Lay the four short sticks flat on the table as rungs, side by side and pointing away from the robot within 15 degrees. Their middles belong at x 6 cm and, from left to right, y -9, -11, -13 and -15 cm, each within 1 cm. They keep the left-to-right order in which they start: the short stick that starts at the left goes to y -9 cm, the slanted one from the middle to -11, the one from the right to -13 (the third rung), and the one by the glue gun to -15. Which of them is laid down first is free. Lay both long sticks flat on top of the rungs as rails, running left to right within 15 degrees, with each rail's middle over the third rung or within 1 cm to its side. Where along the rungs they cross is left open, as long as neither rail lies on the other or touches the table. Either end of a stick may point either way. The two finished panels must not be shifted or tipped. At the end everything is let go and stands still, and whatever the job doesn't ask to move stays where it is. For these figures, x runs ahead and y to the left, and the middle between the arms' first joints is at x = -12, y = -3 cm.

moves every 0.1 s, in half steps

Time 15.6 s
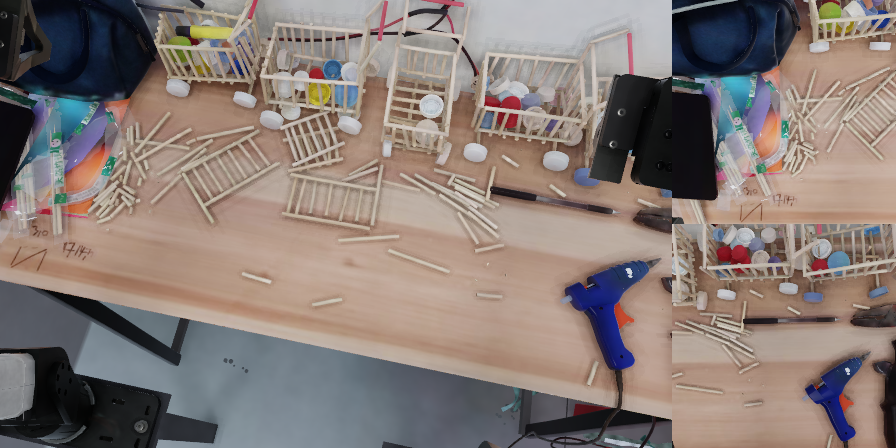C568 R563596304512587548598499478094 L427599332508589544598501479094

R502512493498500500460
R503524489494502501460
R508552473488504501460
R513568462485506499463
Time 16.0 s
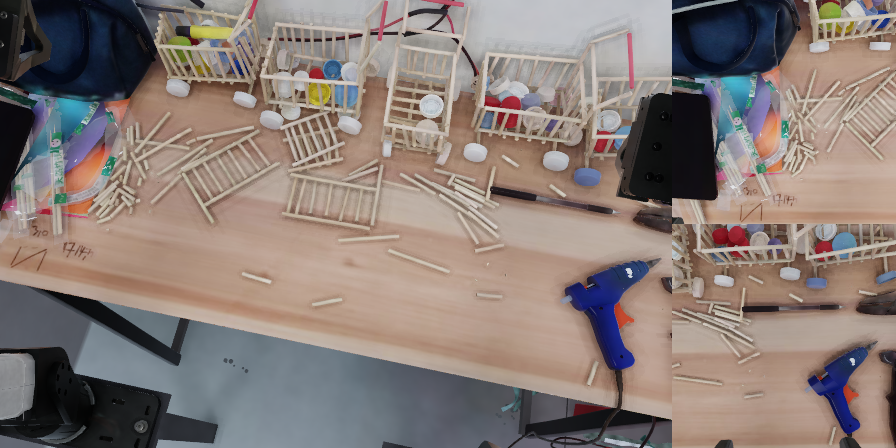C568 R563602302510590542597500477036 L427599332508589544598501479094

R517586444482508500473
R522592439481508498491
R527604432477510499500
R530610429473510500500
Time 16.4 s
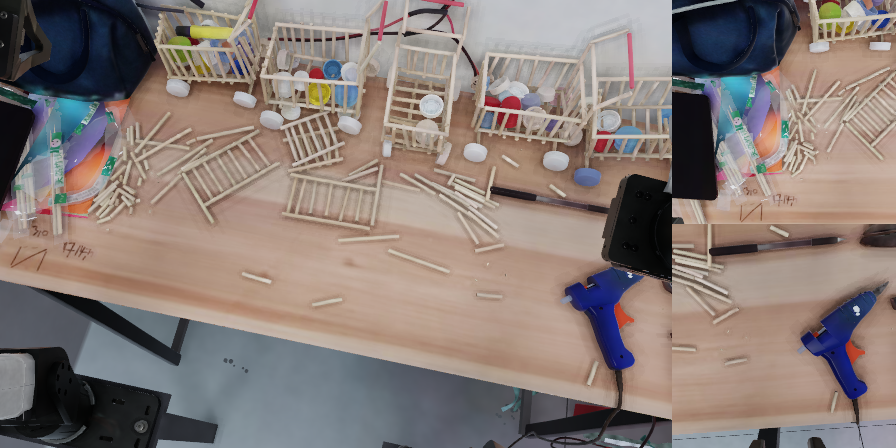C568 R565620292508596528596501471019 L427599332508589544598501479094

R532614426471512501500
R532612426472512503500
R528606429474514504500
R527600434477514506500
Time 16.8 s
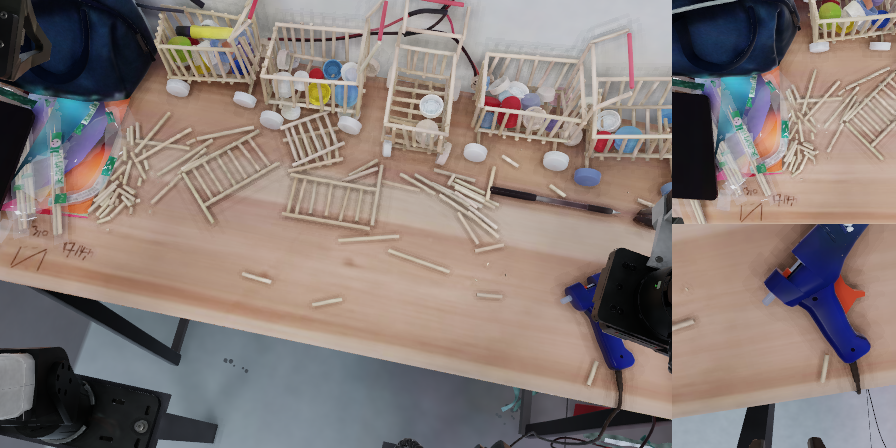C568 R569640280504599511592501461019 L427599332508589544598501479094

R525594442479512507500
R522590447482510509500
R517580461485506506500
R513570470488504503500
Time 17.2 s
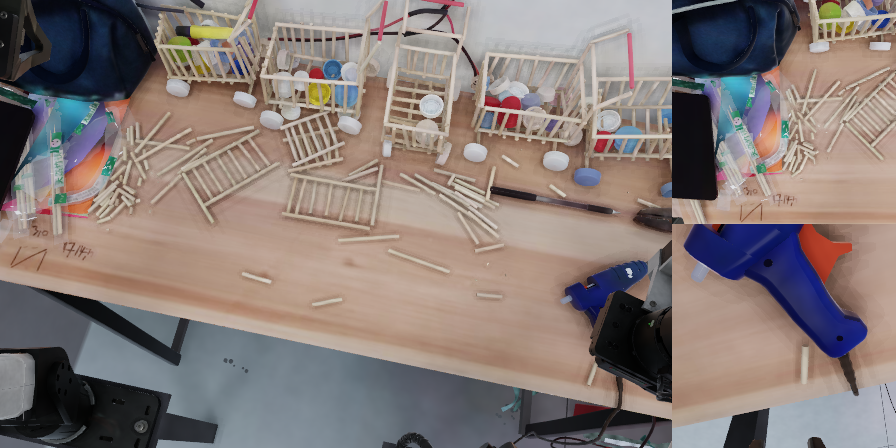C568 R572654272500600503589501454019 L427599332508589544598501479094

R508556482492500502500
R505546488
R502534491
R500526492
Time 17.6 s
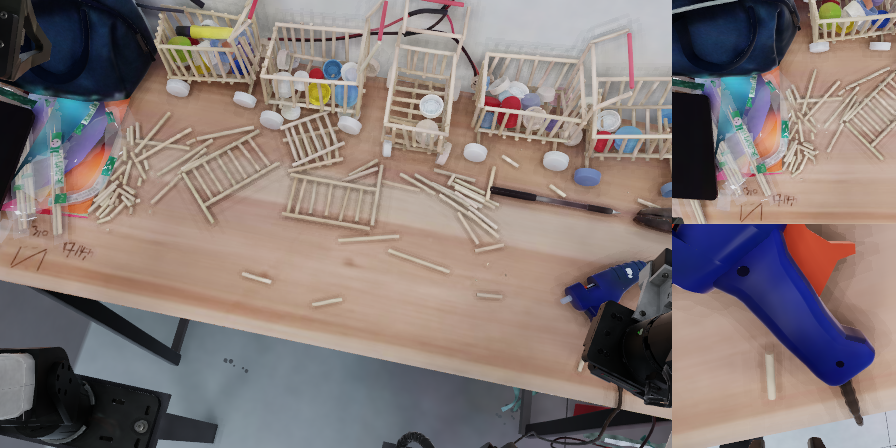C568 R573660272500600502588501453019 L427599332508589544598501479094

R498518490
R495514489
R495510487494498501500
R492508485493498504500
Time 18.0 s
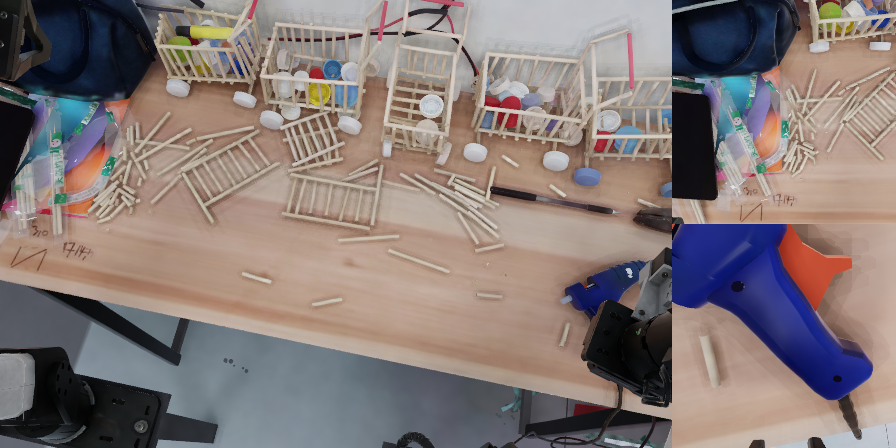C568 R574661273501600503588500453019 L427599332508589544598501479094

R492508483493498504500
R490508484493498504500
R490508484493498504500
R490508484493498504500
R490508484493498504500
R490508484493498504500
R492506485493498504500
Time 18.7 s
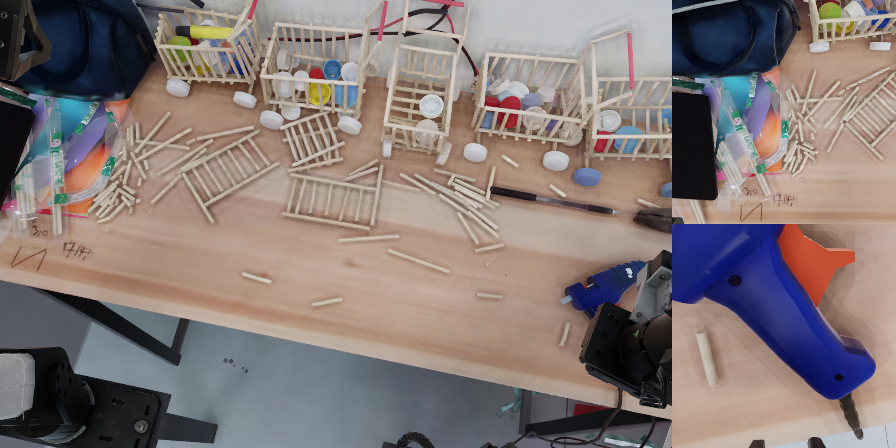C568 R574662272501600502588500453019 L427599332508589544598501479094

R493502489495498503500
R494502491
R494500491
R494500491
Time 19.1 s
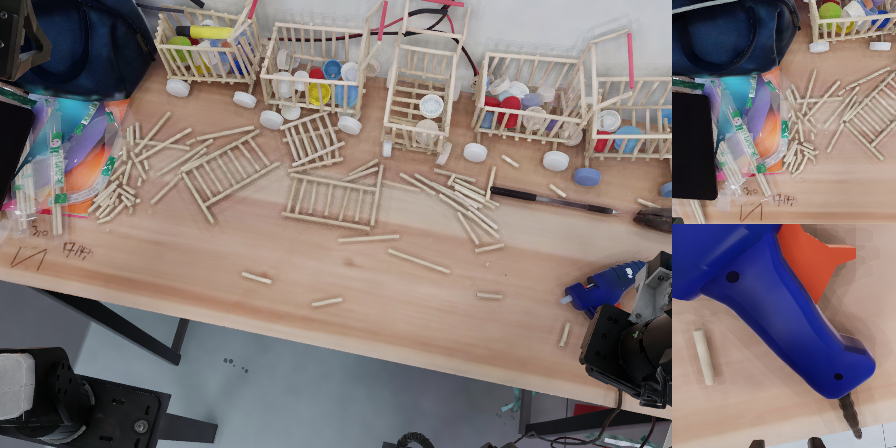C568 R574662272501600502589500454019 L427599332508589544598501479094

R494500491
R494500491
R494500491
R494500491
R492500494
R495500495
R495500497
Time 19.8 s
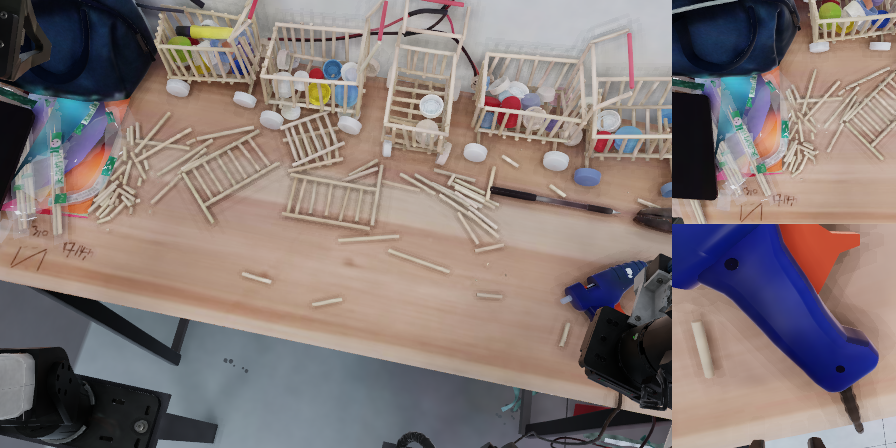C568 R573662271500600500589500454019 L427599332508589544598501479094

hold
hold
R498472500
R498442500
R498426509
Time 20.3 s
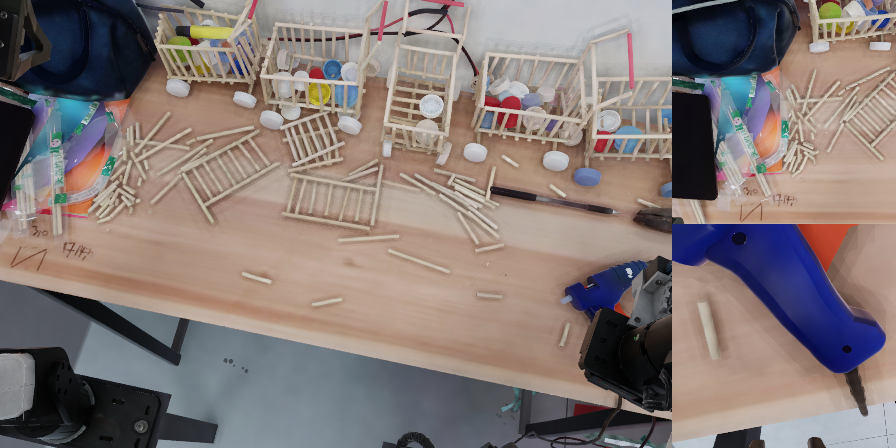C568 R572659270498600498589501454019 L427599332508589544598501479094

R501420520505498495500
R489438530503496497508
R478454538501494498508
R476482547501496498500
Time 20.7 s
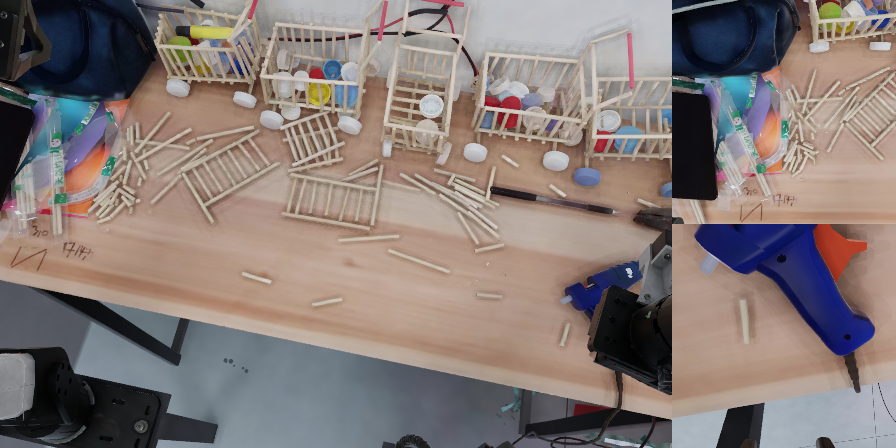C568 R570652274499600499591501459025 L427599332508589544598501479094

R479504550503500497500
R488528544
R496544542505504497500
R502548533505506497500
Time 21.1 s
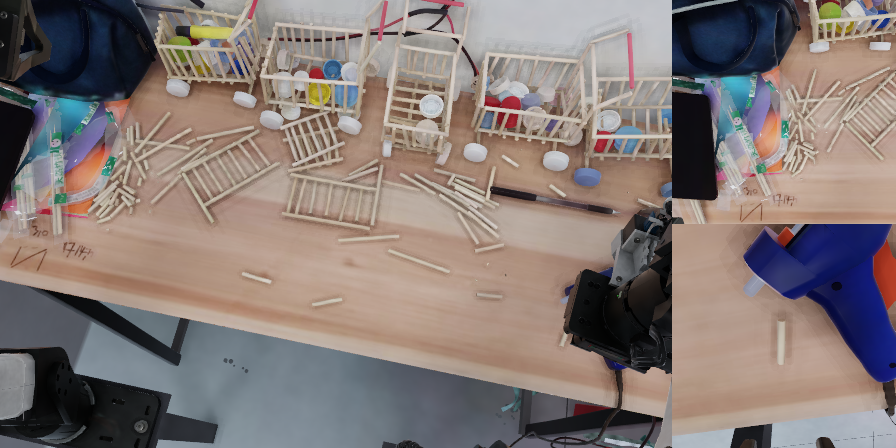C568 R567656278497600496592501461025 L427599332508589544598501479094

R505546528507506496500
R510532526509506494500
R510524526511504493500
R510512524509504494500
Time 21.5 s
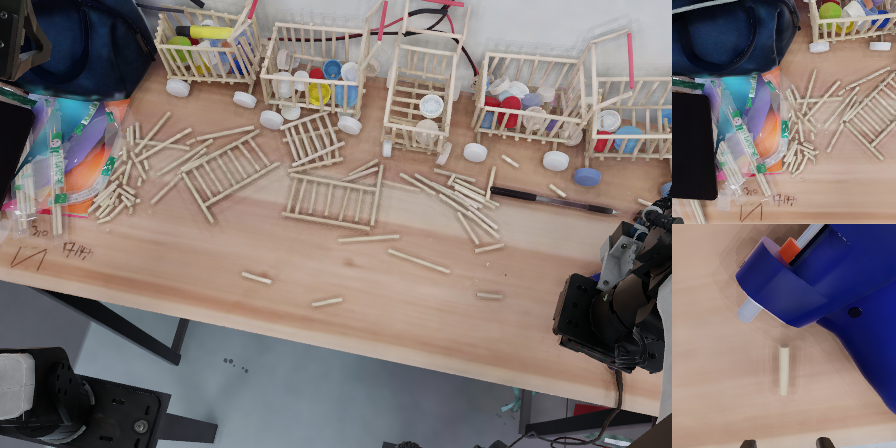C568 R567662279498600497592501460026 L427599332508589544598501479094

R508506523509504494500
R507502519507504496500
R504502517505504497500
R504502516505504497500
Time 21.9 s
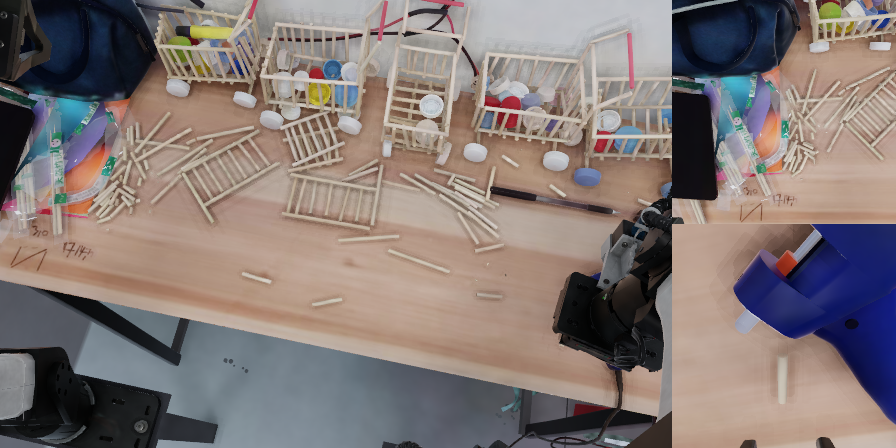C568 R567662279498600498592501460026 L427599332508589544598501479094

R504502516505504497500
R504502516505502497500
R504502516505502497500
R504502516505502497500
R502502516505502497500
R501502514505502497500
R503502512
R502502510
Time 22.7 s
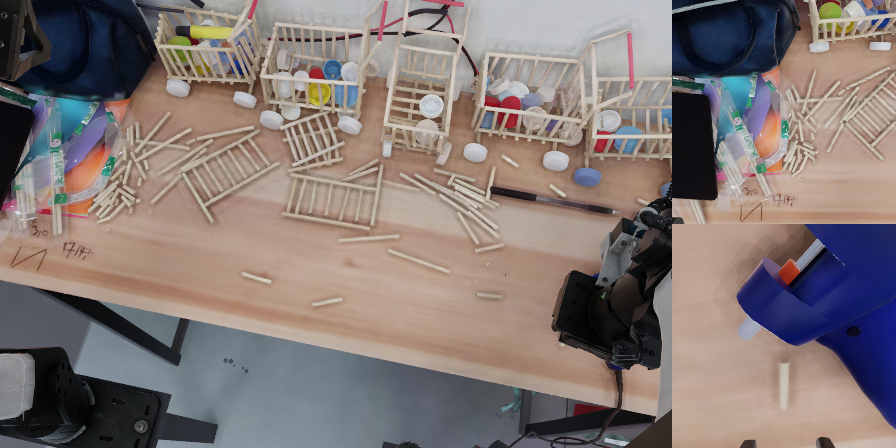C568 R567662280499600498592500460026 L427599332508589544598501479094

R502500510
R502500510
R502500510
R502500510
R502500510
R502500508
R501500506
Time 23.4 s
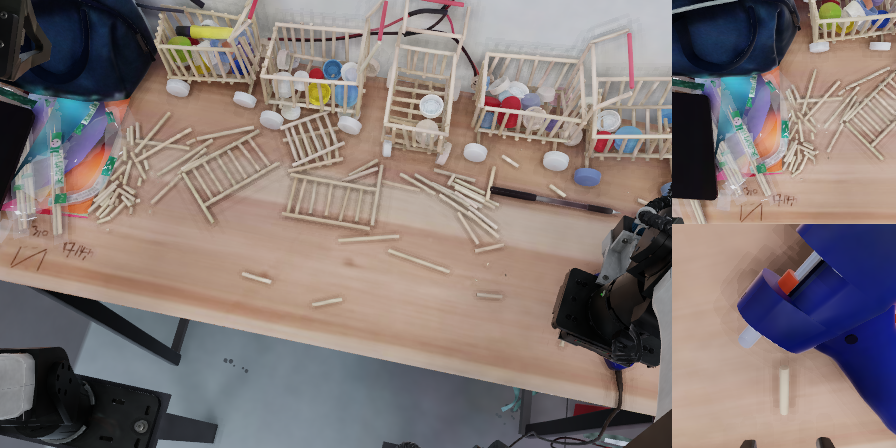C568 R568662281500600500591500459026 L427599332508589544598501479094

hold
hold
R499512502
R499524502
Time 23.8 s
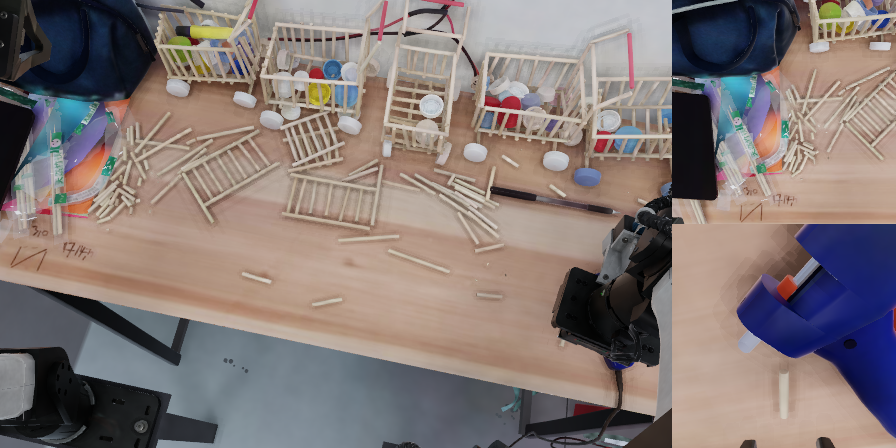C568 R568663281500600500591500459026 L427599332508589544598501479094

R499530502
R501520504
R503516505
R503514505
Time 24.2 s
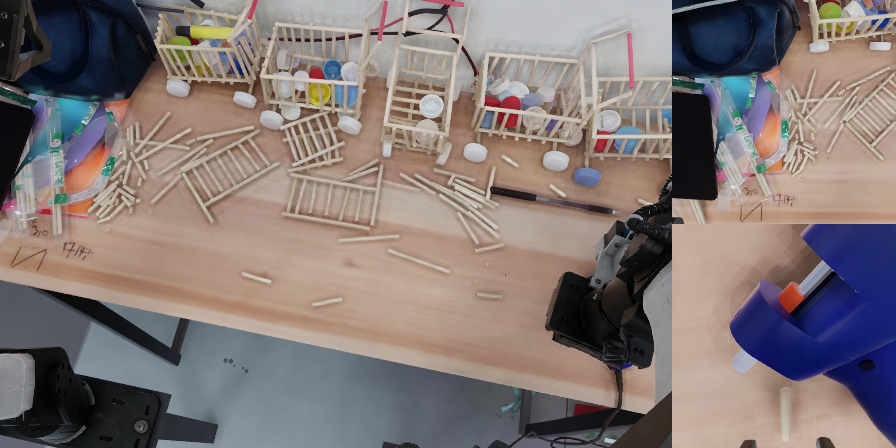C568 R568666281500600500591500459026 L427599332508589544598501479094

R501518504
R501518504
R501516504
R501516504
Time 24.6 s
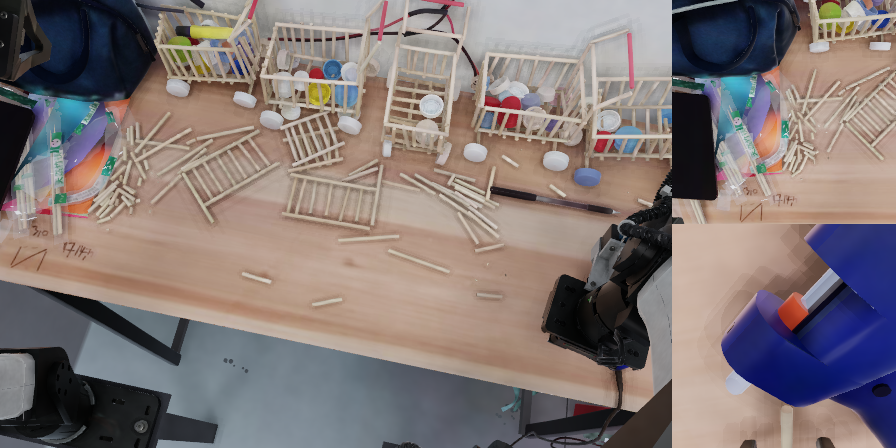C568 R568669281500600500591500459026 L427599332508589544598501479094

R500510502
R500506502
hold
hold
hold
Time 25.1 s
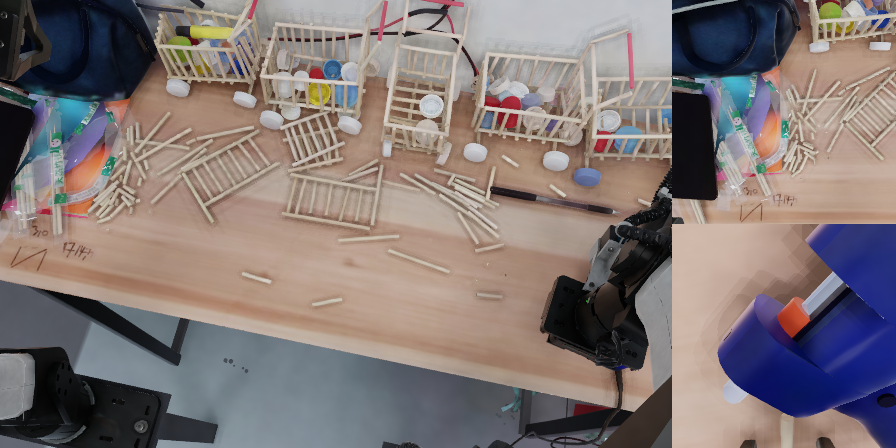C568 R568670281500600500591500459026 L427599332508589544598501479094

R500502502500498500474
R500502502500498500474
R498502500500498502491
hold
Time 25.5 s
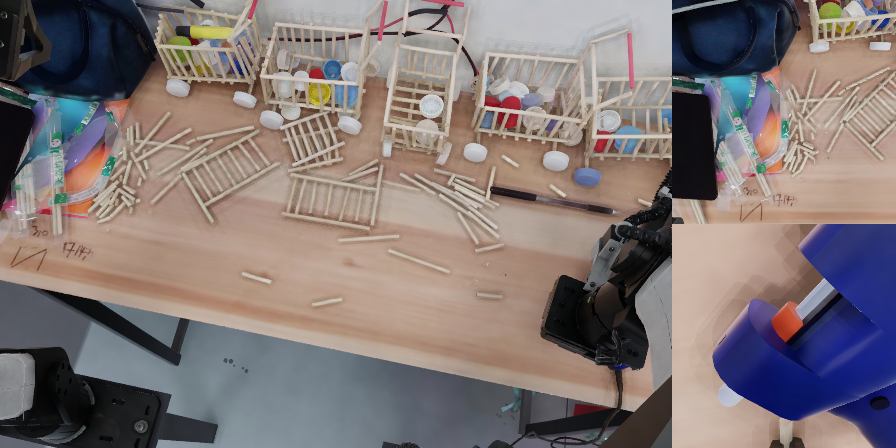C568 R568670281501600500591499459003 L427599332508589544598501479094

R496502501
R496502501
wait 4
R498462500
R498420500
R480398503
R461388507
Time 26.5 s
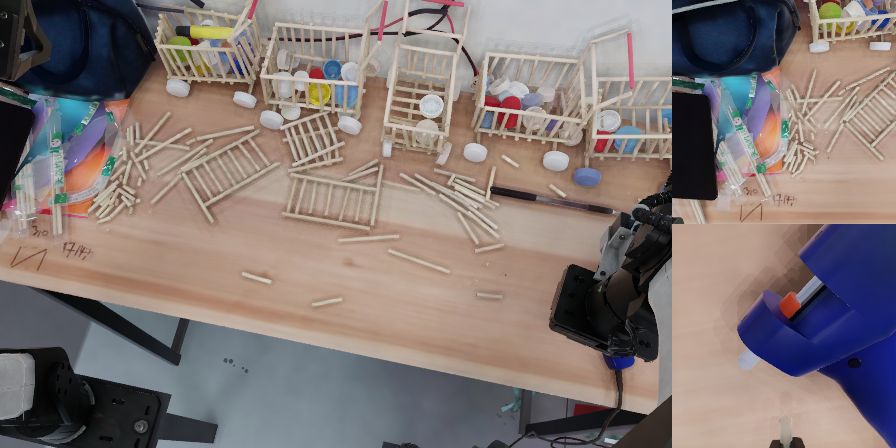C568 R568662283501600501592499461003 L427599332508589544598501479094

R410414503500492502498
R376438497495490503498
R350462501495488503498
R340472504497490503498
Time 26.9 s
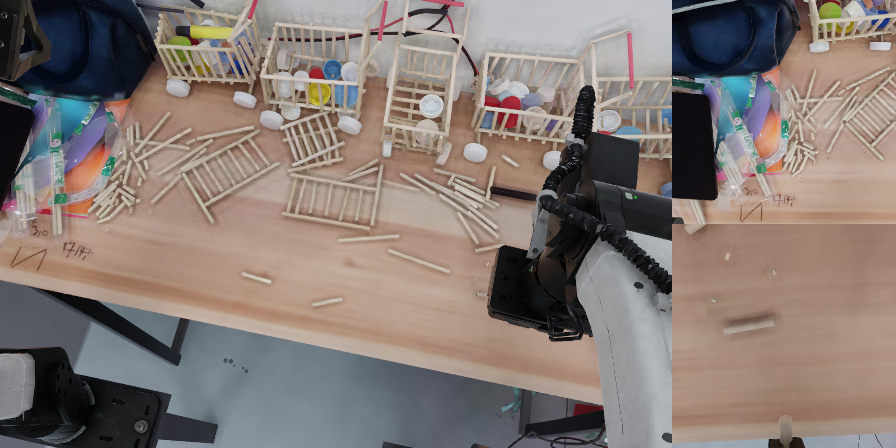C568 R547654286501600500597499476003 L427599332508589544598501479094

R349492506499496502498
R360506507500502500498
R395526509500510500498
R421544515502514501498
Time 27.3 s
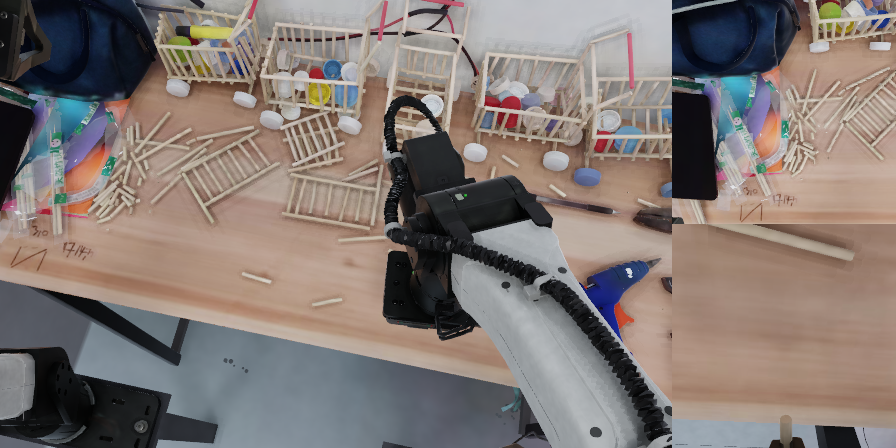C568 R524657286502600497599498487003 L427599332508589544598501479094

R461550518505518503498
R483552514507516502498
R493542514507512502498
R493534514507508502498
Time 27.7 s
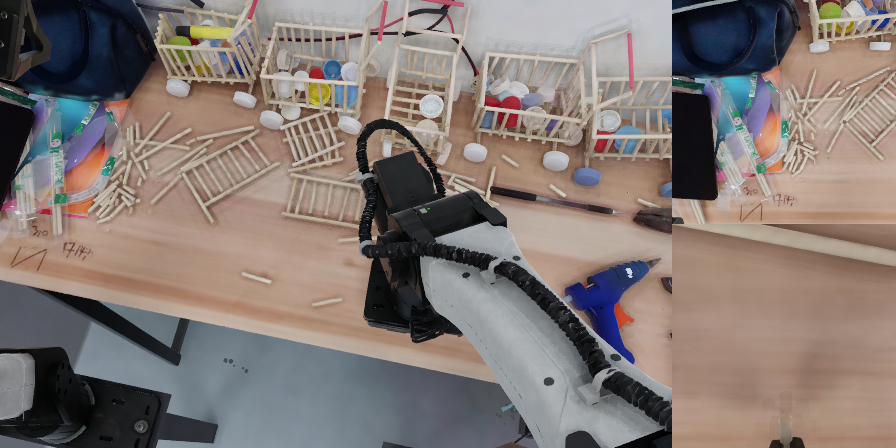C568 R521666286502600497598498482003 L427599332508589544598501479094

R494522516507506504498
R493516512507504502498
R494510510505504503498
R496506507
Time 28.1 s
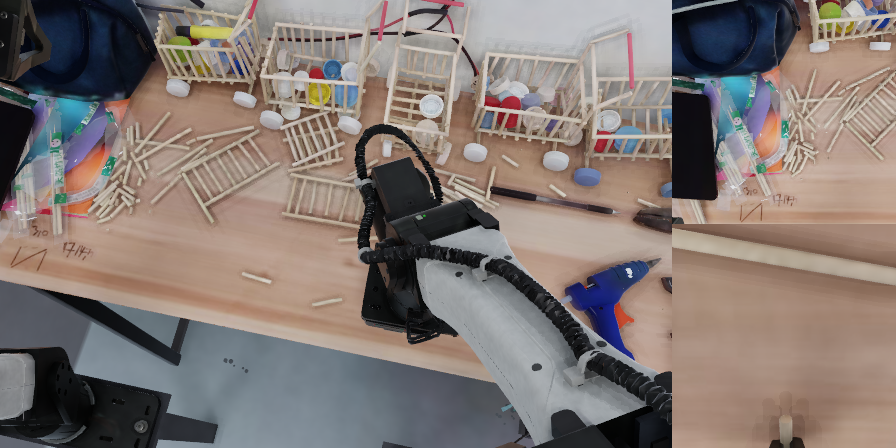C568 R521669287501600499598499481003 L427599332508589544598501479094

R497504505
hold
hold
hold
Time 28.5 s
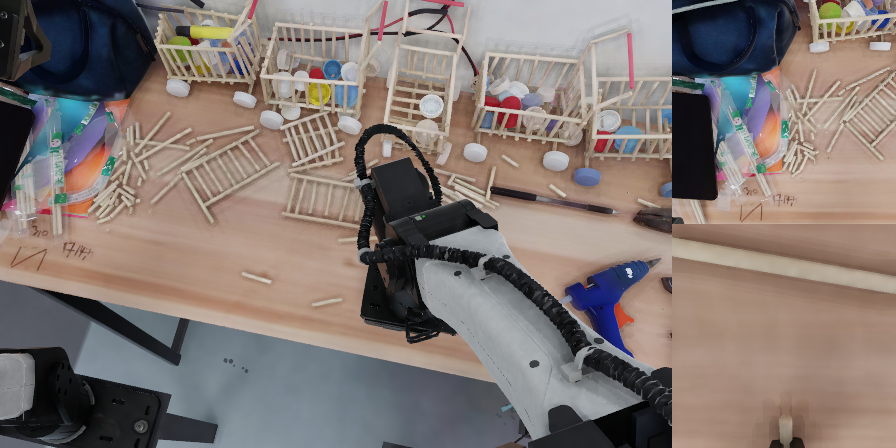C568 R520669288501600500598499481003 L427599332508589544598501479094

hold
R500498500500502500514
R500498500500502500510
R500498500500502500507
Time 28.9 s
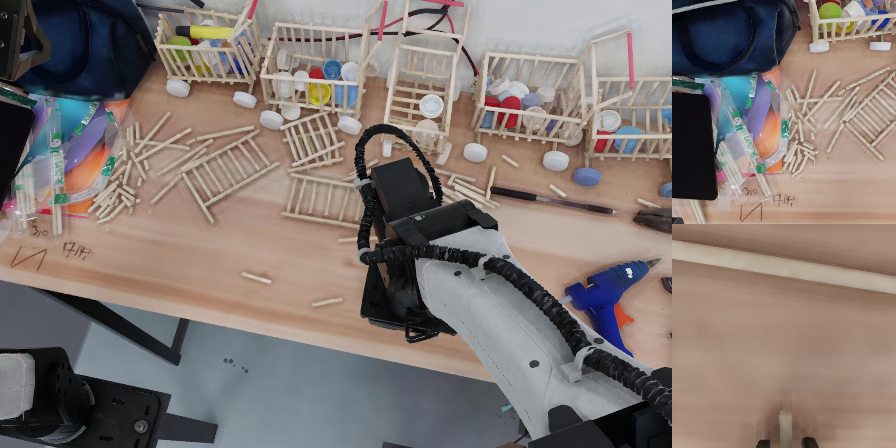C568 R520669288501600500598499480013 L427599332508589544598501479094

hold
hold
hold
R500458500
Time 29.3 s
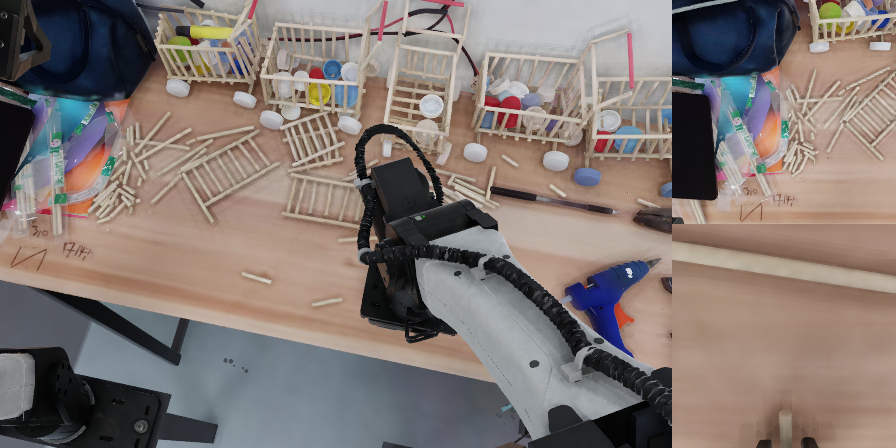C568 R520669288501600500598499479013 L427599332508589544598501479094

R500416500
R507394504500512502500
R514388507502524501500
R536418497498552500523
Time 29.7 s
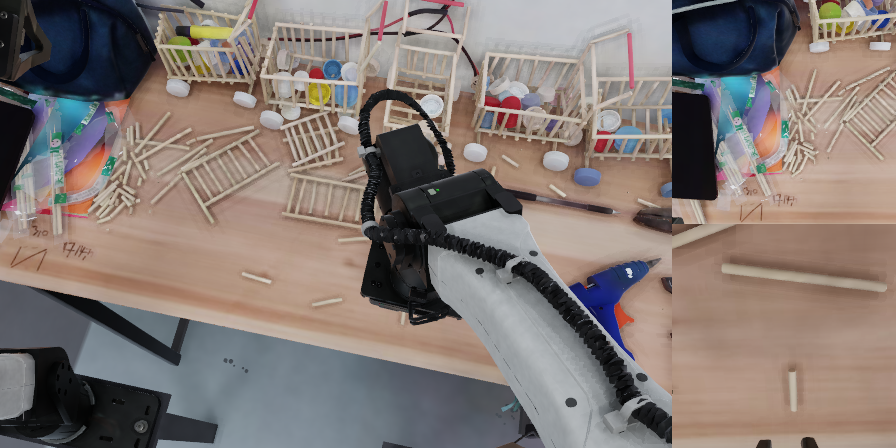C568 R521657291500600503596501473018 L427599332508589544598501479094

R555444491494578499523
R569462498494604501512
R574468507498618500500
R574472517500628502500
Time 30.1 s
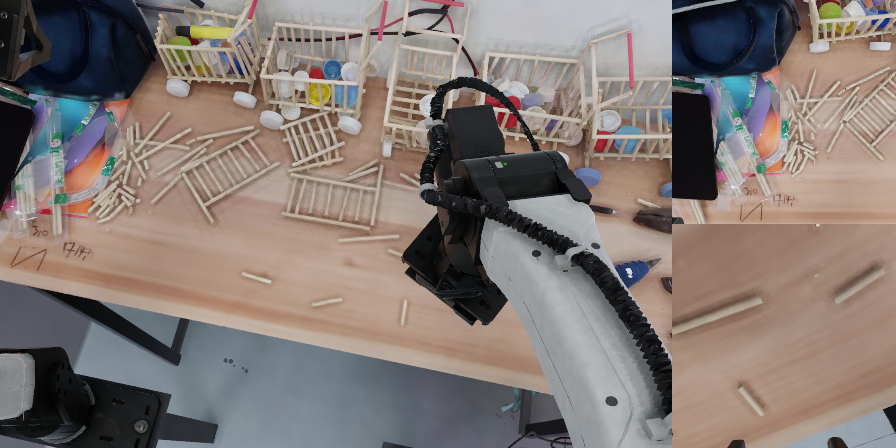C568 R532653291501600499570499429035 L427599332508589544598501479094

R573478519502630501500
R566498519500622500500
R560516516499614502500
R545534518500588500500
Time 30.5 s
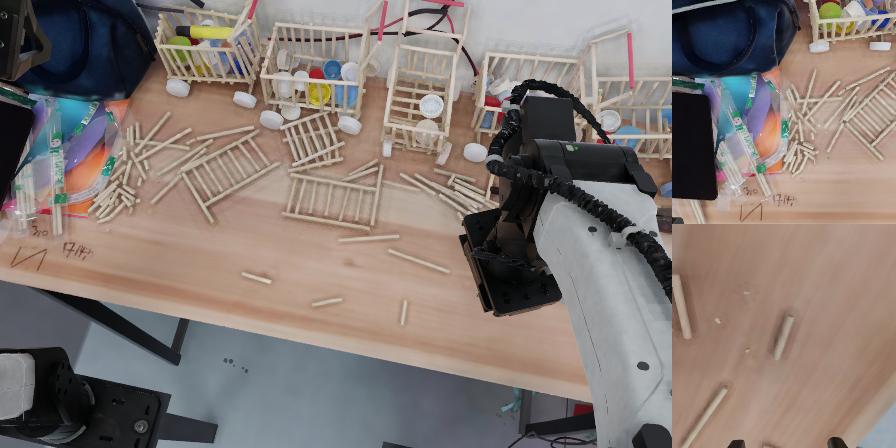C568 R543655293500600498517497401035 L427599332508589544598501479094

R536546520504568499500
R518550514504540501500
R511548510504524501500
R507534511506512501500
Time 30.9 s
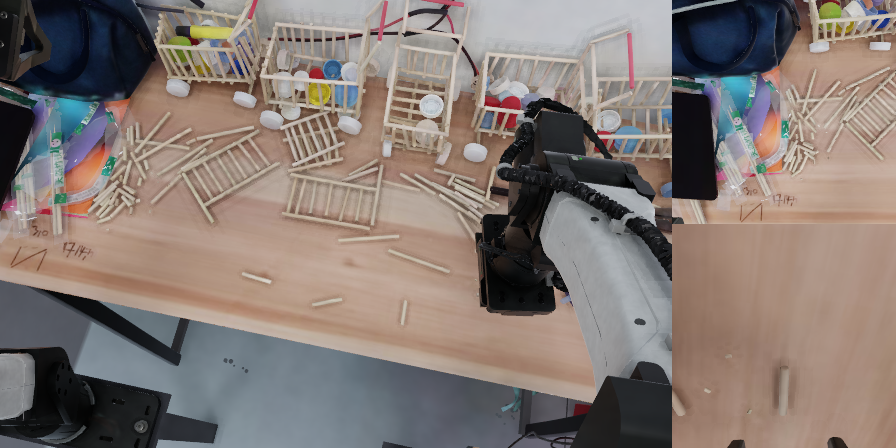C568 R546662294500600497496497400035 L427599332508589544598501479094

R505524511506508501500
R504514509504504501500
R504506507
R503502503
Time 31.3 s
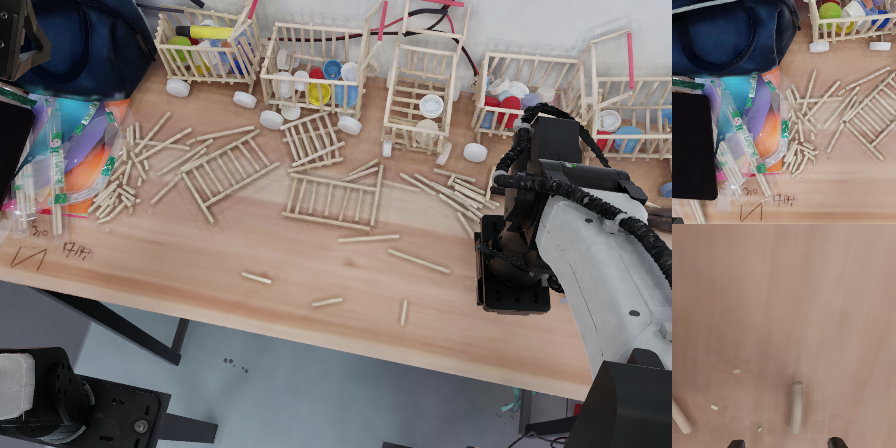C568 R546665295501600500495500400035 L427599332508589544598501479094

hold
hold
hold
R499510494
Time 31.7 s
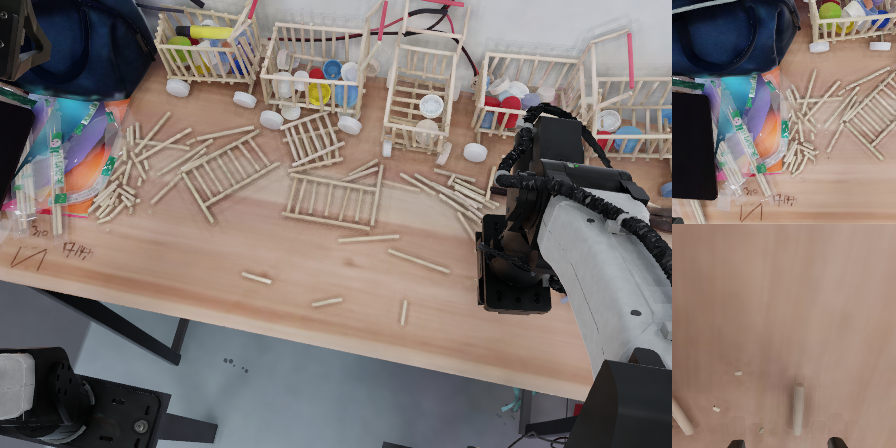C568 R546665295500600500494500400035 L427599332508589544598501479094

R498516492
R496520491
R496518493
R497512497
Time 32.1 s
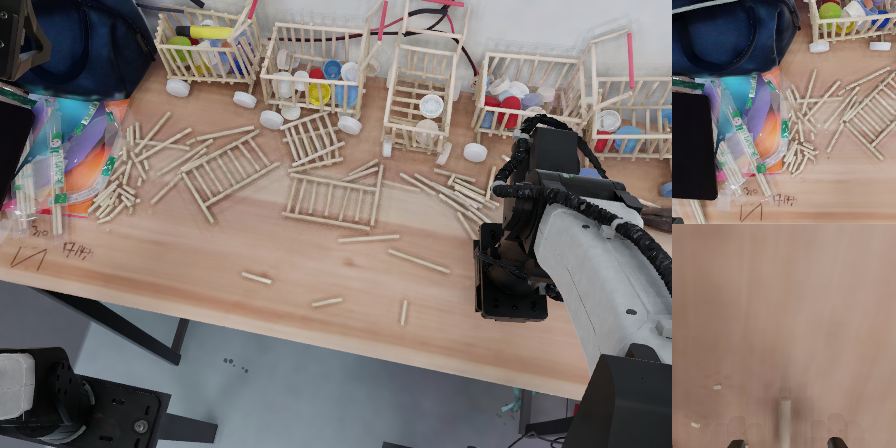C568 R546667294500600499494499400035 L427599332508589544598501479094

R498514500
R499516502
R499518502
R498512500
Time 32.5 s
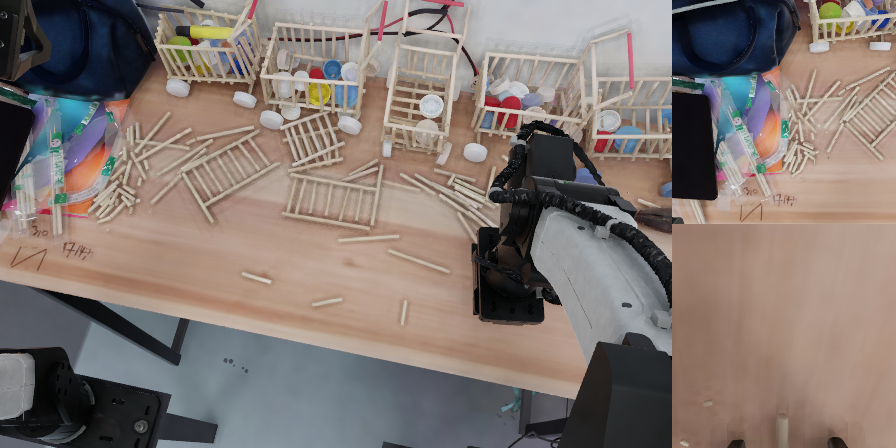C568 R546670294500600499493499400035 L427599332508589544598501479094

R499506502
hold
hold
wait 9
R499502502502502500465
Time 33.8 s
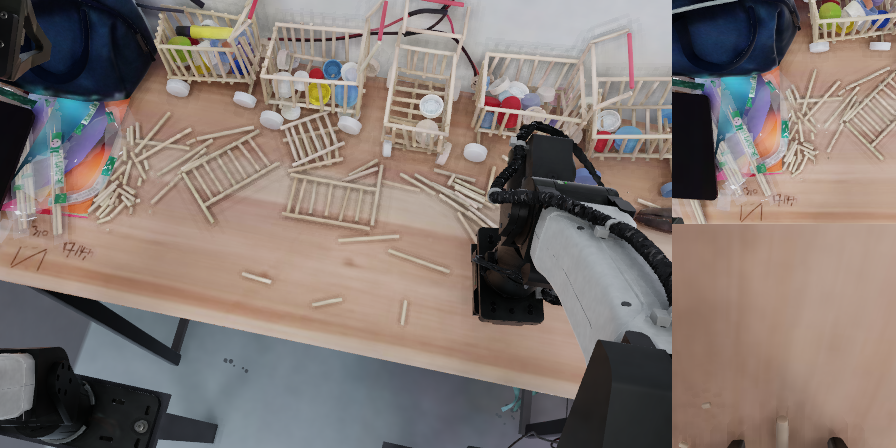C568 R546670294500600499493499400024 L427599332508589544598501479094

R499502502502502500465
R498502499500500500487
R497502497
R497502497
R497502497
R499462496
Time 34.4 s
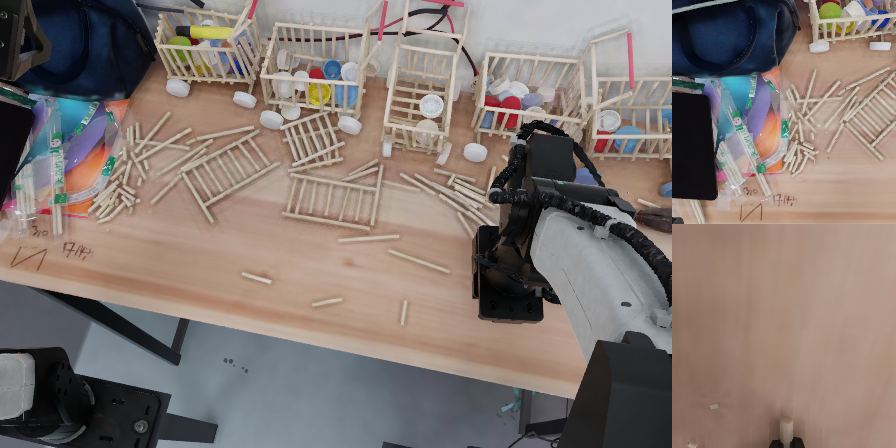C568 R546670294500600500493500400003 L427599332508589544598501479094

R499420496
R488398495500488500498
R481388496502476500498
R458414481498448499498
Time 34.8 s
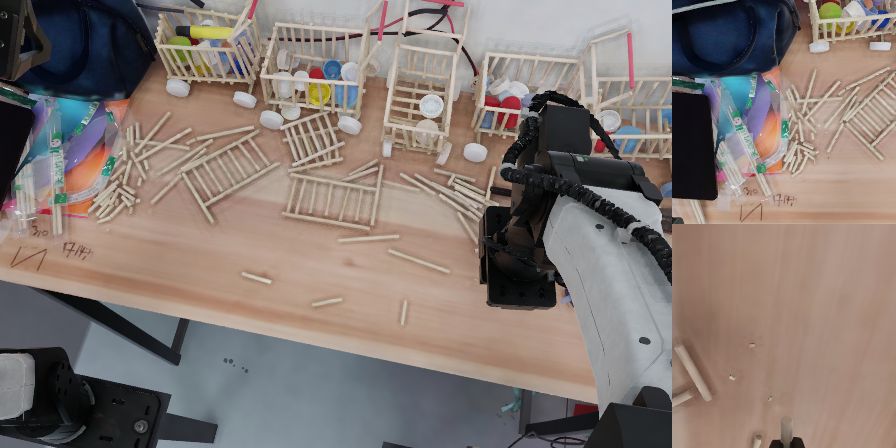C568 R545658296500600502497502400003 L427599332508589544598501479094

R440440471494420499498
R423460469494394499498
R417466473498378499498
R413474480502368500498
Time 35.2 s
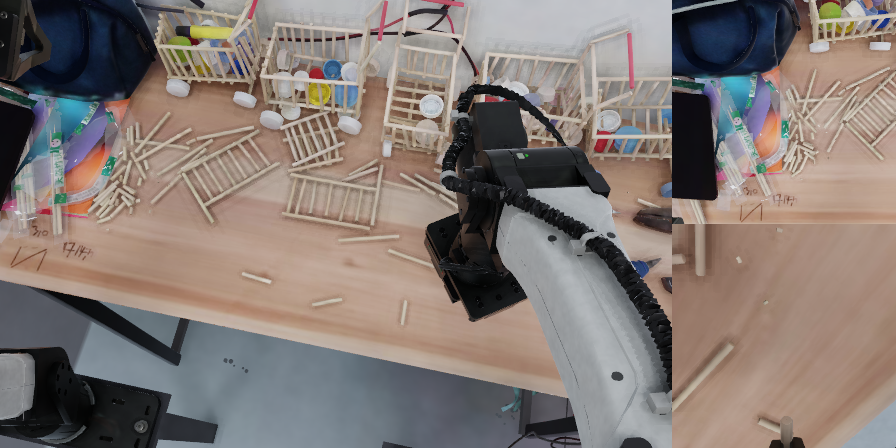C568 R532655292500600498546498411003 L427599332508589544598501479094

R413478482504362499498
R422492484504372501498
R431504486502380501498
R448526490502406501498
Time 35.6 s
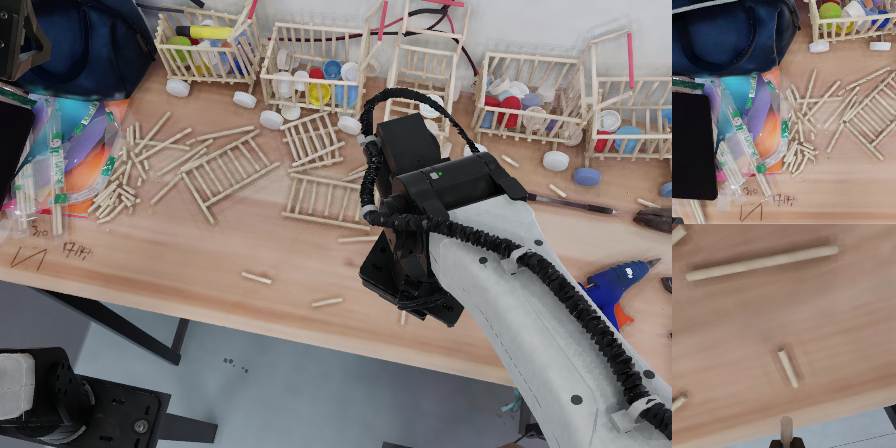C568 R519655289501600499589499454003 L427599332508589544598501479094

R460546495502426501498
R477558499502452500498
R485554508504470501498
R489542515509482502498
